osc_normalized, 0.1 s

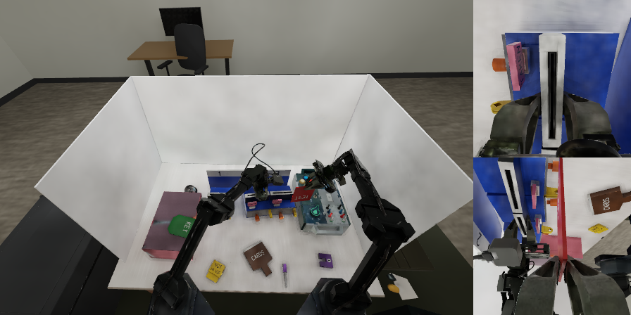R 400 -233 277, -10 63 -77, -99 -16 0, 3. L 461 -36 110, 0 -1 -100, 99 15 0, 22. Camera -123 36 1010, 69 4 -72, 3 -100 -3

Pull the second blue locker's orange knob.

[0.000, 0.000, 0.000, 0.000, 0.000, 0.000, 1.00, -0.002, 0.006, 0.030, 0.004, 0.001, 0.001, 1.00]
